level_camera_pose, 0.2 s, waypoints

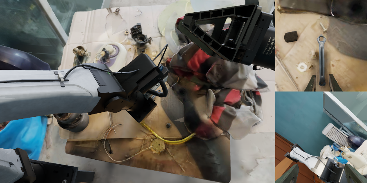R 58 232 208, -94 -14 30, 7 79 61, 80. L -25 539 193, 24 94 22, 69 -1 -72, 24. Camera 559, -7 92 40, 100 8 0
R514558302406486530507579561080 L494635298524594522569499428024

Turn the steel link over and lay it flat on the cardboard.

L493637299523595523569500427025
